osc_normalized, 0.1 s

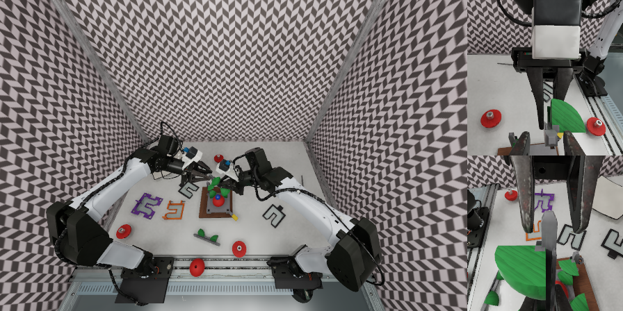R 259 -1 250, 7 88 -47, 99 -11 -7, 14. L 273 46 295, -14 -95 -28, -99 12 10, 27. Camera -45 -55 799, 63 1 -77, 0 -100 -1

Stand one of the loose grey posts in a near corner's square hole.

[0.000, 0.000, 0.000, 0.000, 0.000, 0.000, 1.00, -0.008, -0.012, -0.004, 0.003, 0.001, -0.005, 0.39]
